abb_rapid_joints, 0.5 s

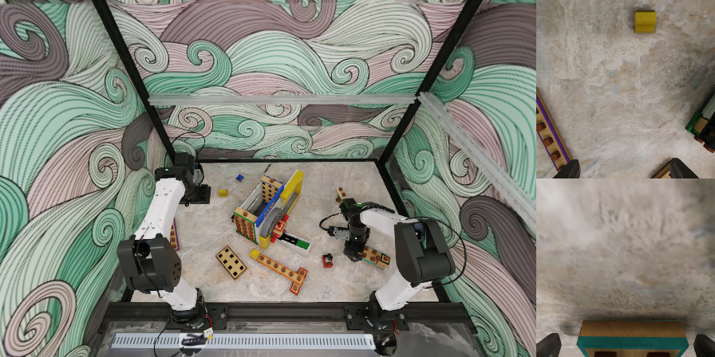R joints 9 97 54 -57 12 -50, 234 -300 17, -13 -23 -96, 87 -49 0, 95. L joints 4 92 87 -65 1 4, 360 326 190, 33 0 -94, 0 -100 0, 63. Camera -116 52 876, 65 1 -76, 0 -100 -1
T_ROB_R: MoveAbsJ [9.3,97.3,53.8,-56.6,11.9,-50.3], vmax, fine, tool0;
T_ROB_R: g_MoveTo 95.5;
T_ROB_L: MoveAbsJ [3.9,92.1,86.7,-65.0,1.2,3.9], vmax, fine, tool0;
T_ROB_L: g_MoveTo 63.4;

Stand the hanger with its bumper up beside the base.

T_ROB_R: MoveAbsJ [8.9,97.5,54.0,-56.1,11.6,-51.0], vmax, fine, tool0;
T_ROB_R: g_MoveTo 53.7;
T_ROB_L: g_MoveTo 64.8;
